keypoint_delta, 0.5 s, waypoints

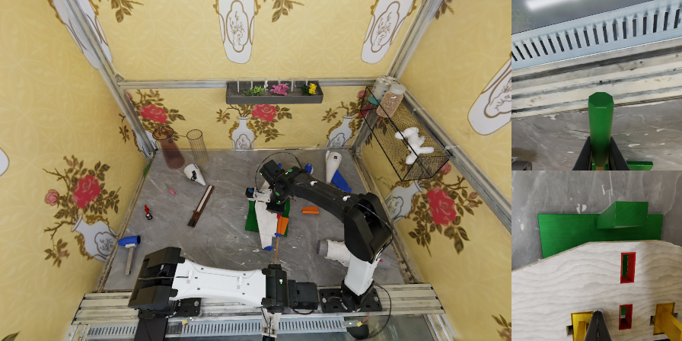R 60 734 426, -19 97 16, 18 -13 97, 0. L 48 748 112, 3 99 12, -99 1 17, 14. Camera 849, 0 77 64, 100 0 0

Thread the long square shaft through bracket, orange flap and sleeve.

R501512499509503489509504490 L509500548503498513495499515
